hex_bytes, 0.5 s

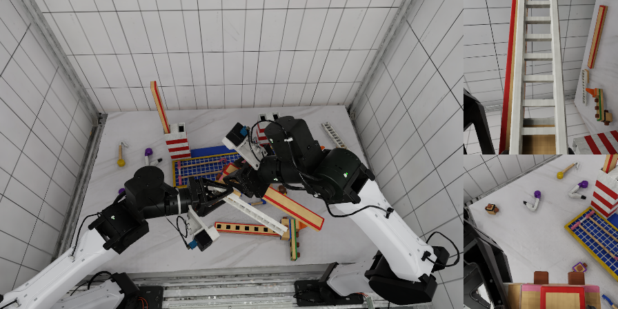R 5 542 312, -73 61 31, 48 13 87, 53. L -13 588 277, 95 20 24, -19 98 -3, 31. Camera 933, 0 83 55, 100 0 0

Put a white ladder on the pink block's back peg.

7BF84649D7C28A579E6EC8038028057FF7ED800FFF
